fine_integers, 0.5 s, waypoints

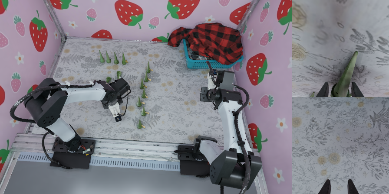R 259 -327 156, 56 0 -83, -1 -100 0, 22. L 243 151 28, 32 14 -94, -43 90 -2, 30. Camera -186 -38 876, 49 1 -87, 6 -100 2
25875,-32732,15564,30010,-72,9182,2207,24321,15130,2768,-6253,27158,849,3008

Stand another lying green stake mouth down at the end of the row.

25869,-32732,15549,30006,-78,9191,2276,23861,15521,1163,-6389,27433,1079,3000
